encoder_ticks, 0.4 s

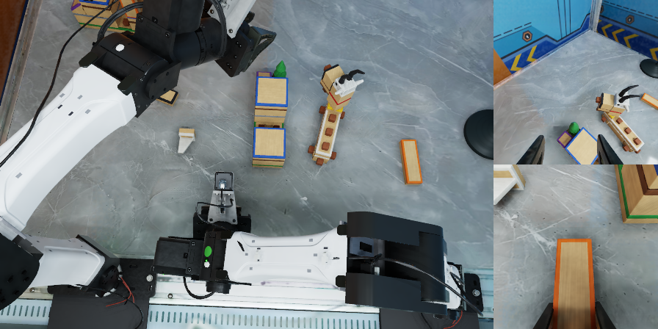R joints 86 122 78 -41 43 84, 141 88 19, 69 3 -73, 1 -100 -2, 32. L joints -31 85 75 -20 15 8, 368 36 276, 59 -65 -48, -74 -67 0, 47. Camera -30 42 792, 32 0 -95, 4 -100 1
3029,3432,2935,1587,2538,3002,32,1692,3010,2896,1823,2214,2139,47

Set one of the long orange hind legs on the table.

3037,3438,2919,1604,2560,3004,0,1692,3010,2896,1824,2215,2139,48
